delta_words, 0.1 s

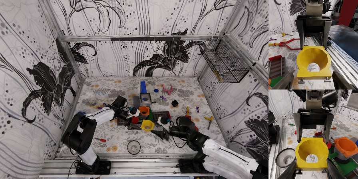R 111 718 307, -90 30 32, 34 1 94, 53. L 37 724 335, 91 23 -34, -34 -3 -94, 70. Camera 897, -1 77 64, 100 1 0

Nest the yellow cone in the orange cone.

R right 0 close 40 L left 1 up 4 near 1 tipaway 1 ccw 1 tipright 1 open 1
